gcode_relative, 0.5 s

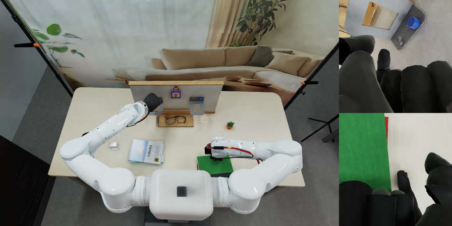R 329 -190 47, 60 50 -62, 37 51 77, 38, tips -12 -129 194, -9 -174 193, -20 -127 109, -5 -129 101, 11 -124 92. L 542 139 229, 15 -23 -96, 92 -33 22, 13, tips -18 128 186, -22 149 180, -34 122 110, -15 126 104, -3 128 97. Camera -146 24 1277, 52 2 -85, 1 -100 -2

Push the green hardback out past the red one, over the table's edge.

T1 G91 G1 X-8.0 Y14.7 Z12.1 A5.3 B-8.7 C-8.4 S41.8
T2 G91 G1 X-4.4 Y-4.6 Z3.1 A-8.9 B12.4 C13.4 S22.9
T2 M100 (thumb) -2.2 -3.1 1.5
T2 M100 (index) -1.3 2.1 1.5
